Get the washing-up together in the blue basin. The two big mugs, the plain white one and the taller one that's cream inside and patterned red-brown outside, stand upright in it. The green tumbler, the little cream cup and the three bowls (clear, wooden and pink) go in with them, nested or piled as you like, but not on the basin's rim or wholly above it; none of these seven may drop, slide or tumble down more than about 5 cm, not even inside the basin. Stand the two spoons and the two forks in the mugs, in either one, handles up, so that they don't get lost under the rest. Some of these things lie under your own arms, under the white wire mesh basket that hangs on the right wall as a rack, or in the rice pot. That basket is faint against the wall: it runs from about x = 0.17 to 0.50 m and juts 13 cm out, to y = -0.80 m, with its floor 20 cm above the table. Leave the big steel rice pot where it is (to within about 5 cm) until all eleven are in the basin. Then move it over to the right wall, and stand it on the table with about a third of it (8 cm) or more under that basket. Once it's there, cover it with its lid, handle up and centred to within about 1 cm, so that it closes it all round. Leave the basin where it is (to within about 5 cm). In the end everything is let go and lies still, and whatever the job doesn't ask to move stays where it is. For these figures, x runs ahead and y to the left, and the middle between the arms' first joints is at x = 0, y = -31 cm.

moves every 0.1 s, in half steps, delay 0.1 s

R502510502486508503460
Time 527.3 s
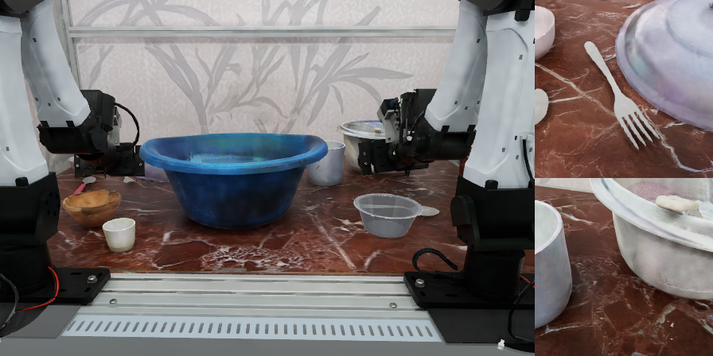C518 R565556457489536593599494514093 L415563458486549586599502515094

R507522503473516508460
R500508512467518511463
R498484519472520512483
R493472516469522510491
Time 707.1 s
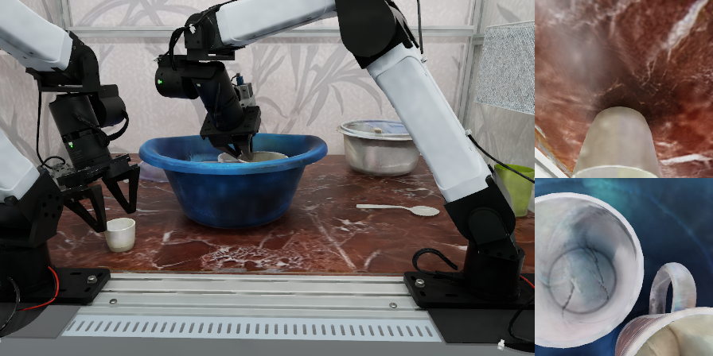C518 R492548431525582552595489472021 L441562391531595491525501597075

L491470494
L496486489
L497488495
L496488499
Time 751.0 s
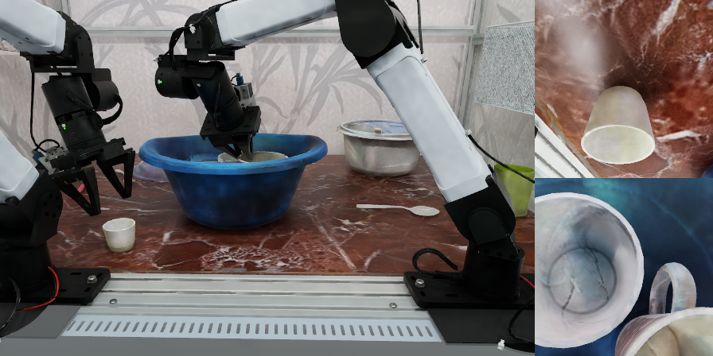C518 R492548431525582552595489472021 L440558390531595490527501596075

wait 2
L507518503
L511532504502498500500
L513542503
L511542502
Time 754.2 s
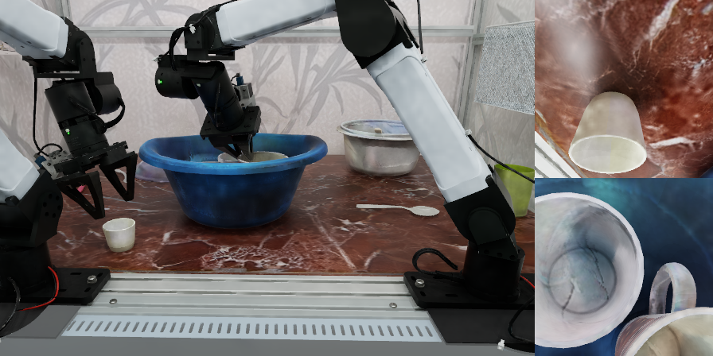C518 R492548431525582552595489472021 L441560391531595491525501597075

L495488495
L496488501
L496488503
L499488504
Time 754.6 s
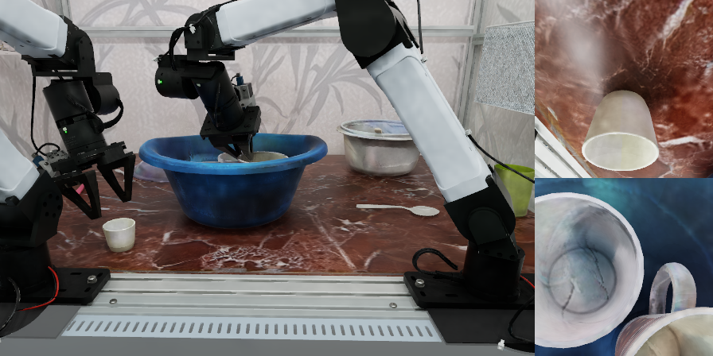C518 R492548431525582552595489472021 L440559390531595489526502597075

L501492504
L500496502
hold
hold
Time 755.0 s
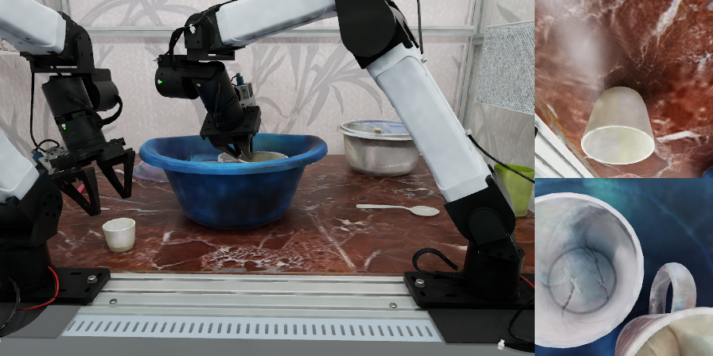C518 R492548431525582552595489472021 L440558390531595490527501596075

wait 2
L507516503
L511530504502498500500
L513542503
L511542502
L510538500
L508534500
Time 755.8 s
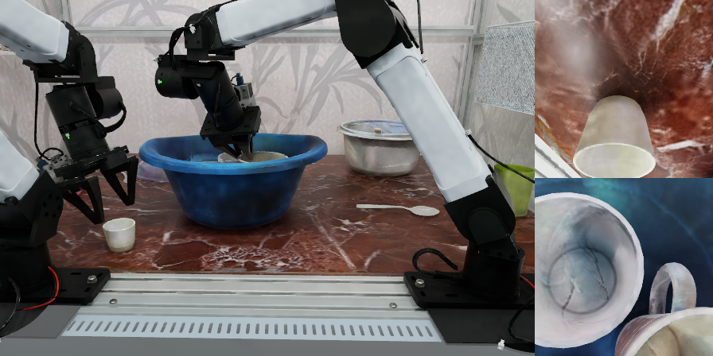C518 R492548431525582552595489472021 L441563391531595492527500596075

L507534496
L507532494
L507530494
L507530493496498501500
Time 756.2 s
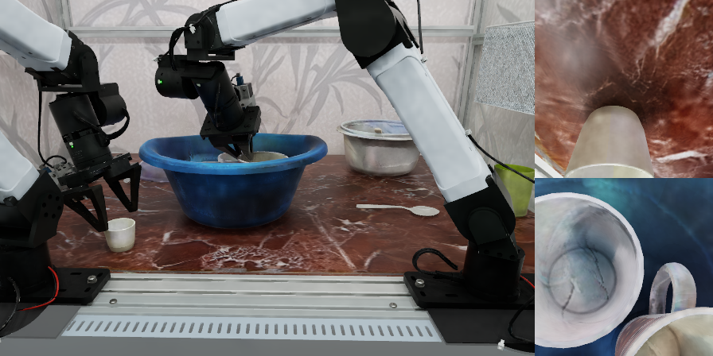C518 R492548431525582552595489472021 L442566391531595492527499596075

L505526493
L503522495
L503518495
L503516493
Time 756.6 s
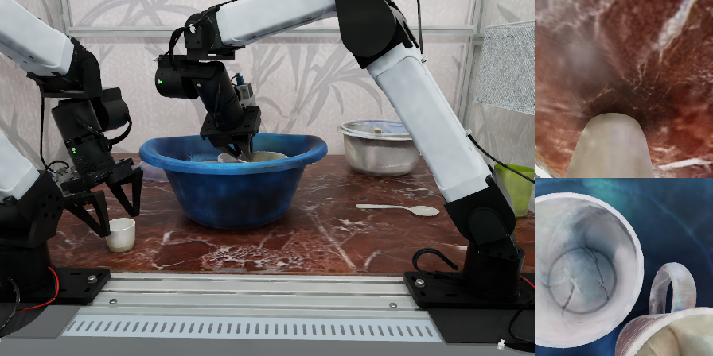C518 R492548431525582552595489472021 L443567391531595492527499596075

L502516491
L500516492494498501500
L501512494
L500506498
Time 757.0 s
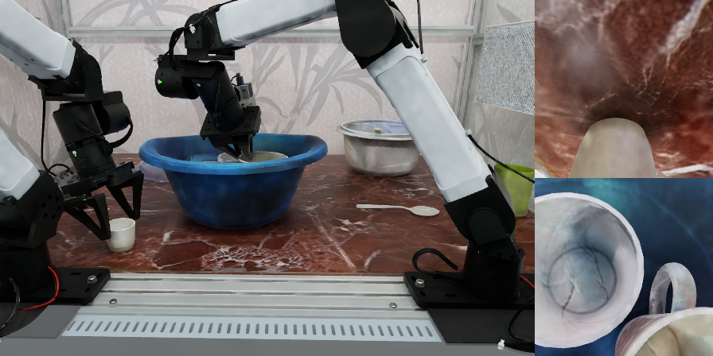C518 R492548431525582552595489472021 L443569390531595490527501596075

hold
hold
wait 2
L493476495
L485454495496502501500
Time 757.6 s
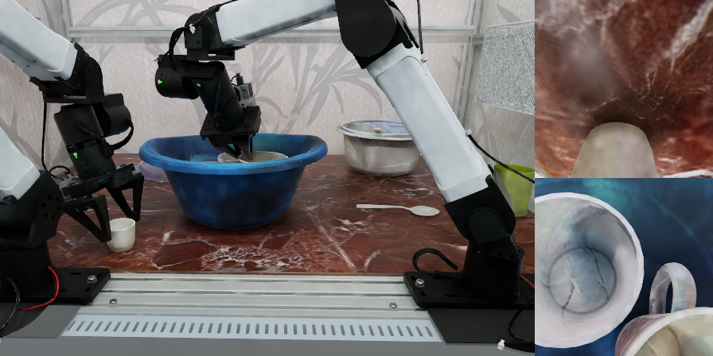C518 R492548431525582552595489472021 L443569390530595490526501596075

L482434500498502500500
L482424510502502500500
L486448501
L490470492
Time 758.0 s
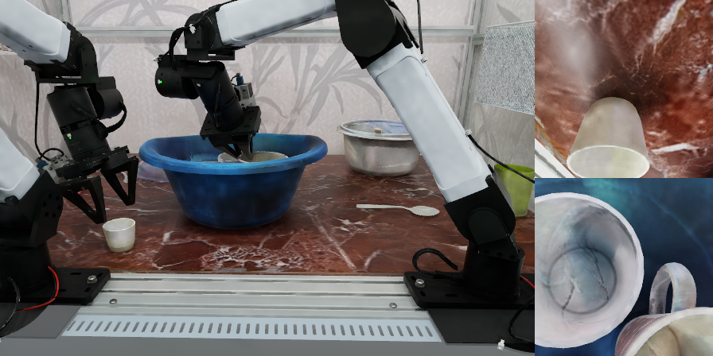C518 R492548431525582552595489472021 L441560392531595492524500597075

L496486489
L497488495
L498488498
L498488500
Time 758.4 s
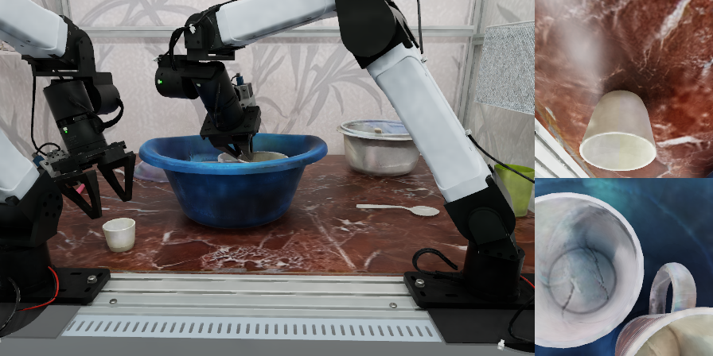C518 R492548431525582552595489472021 L440560390531595490526502597075

L498490502
L498492502
hold
hold
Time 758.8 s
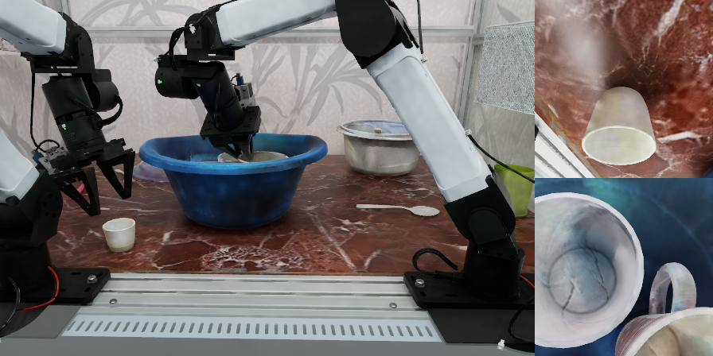C518 R492548431525582552595489472021 L440558390531595490527502596075

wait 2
L507518503502498500500
L511532504
L513542505504496499500
L513542503
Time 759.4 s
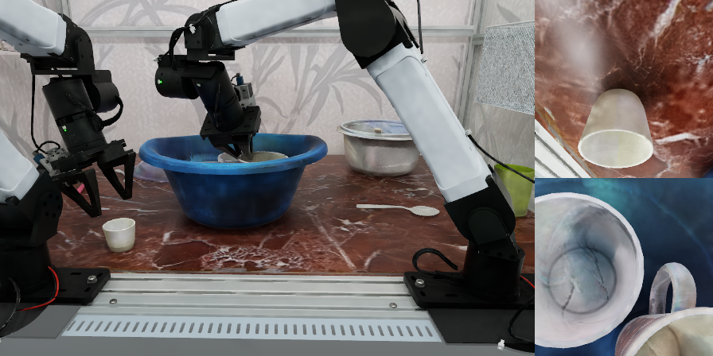C518 R492548431525582552595489472021 L441561390531595491527501596075

L511536504
L511532502
L508532498498498500500
L507532494
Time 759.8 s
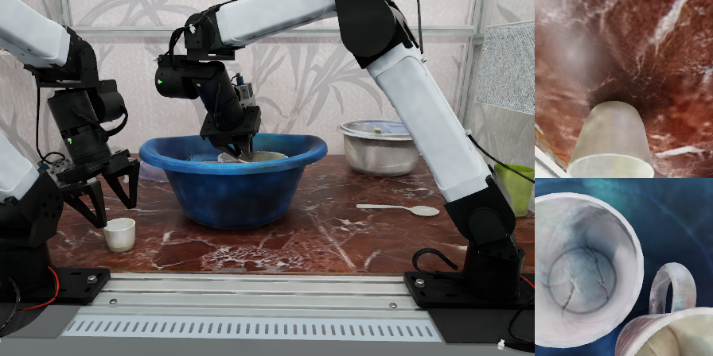C518 R492548431525582552595489472021 L442564391531595492527499596075

L507530494
L507530493
L507526493
L505522495
